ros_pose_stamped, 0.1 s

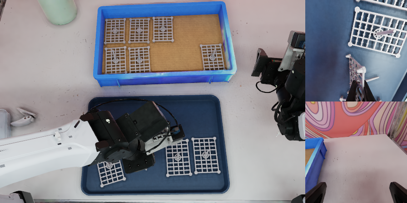R 418 -313 103, 95 -11 -30, -12 -99 -3, 96. L 166 45 52, 14 -22 -97, -96 -26 -8, 12. Camera -2 1 725, 41 3 -91, 1 -100 -3
right_pose: {position: {x: 0.4177, y: -0.3133, z: 0.1033}, orientation: {x: 0.806, y: -0.055, z: 0.589, w: 0.025}}
right_gripper: {position: 0.0962}
left_pose: {position: {x: 0.1658, y: 0.0446, z: 0.0516}, orientation: {x: 0.786, y: -0.605, z: 0.124, w: 0.043}}
left_gripper: {position: 0.0122}

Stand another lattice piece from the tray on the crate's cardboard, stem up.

right_pose: {position: {x: 0.4178, y: -0.3133, z: 0.1035}, orientation: {x: 0.806, y: -0.055, z: 0.589, w: 0.025}}
left_pose: {position: {x: 0.1748, y: 0.0454, z: 0.0603}, orientation: {x: 0.785, y: -0.605, z: 0.126, w: 0.046}}
left_gripper: {position: 0.0000}
